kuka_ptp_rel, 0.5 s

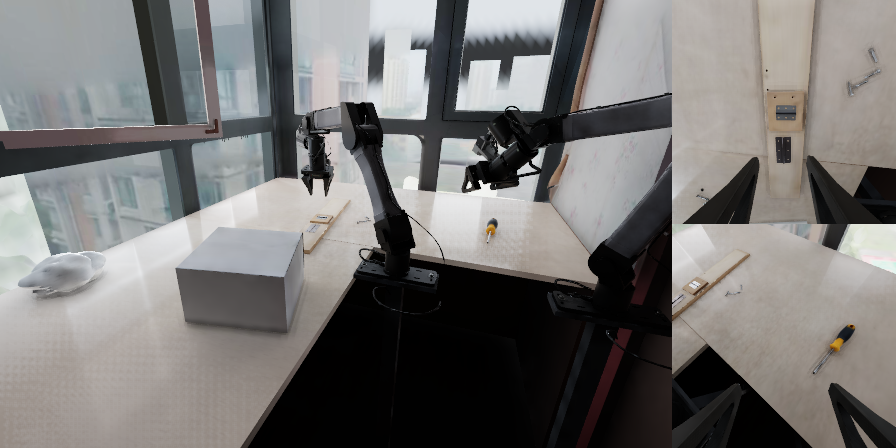R joints 57 72 58 -31 16 15, 230 49 206, 59 43 -68, 59 -81 0, 92. L joints 52 123 116 -77 6 46, 282 568 128, 12 2 -99, 9 -100 -1, 52. Camera -777 114 446, 88 32 -36, 35 -94 0

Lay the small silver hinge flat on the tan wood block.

R: GRIP(92.0)
L: PTP_REL {A1 -0.03, A2 -0.25, A3 0.00, A4 -0.05, A5 0.13, A6 0.23}
L: GRIP(53.1)
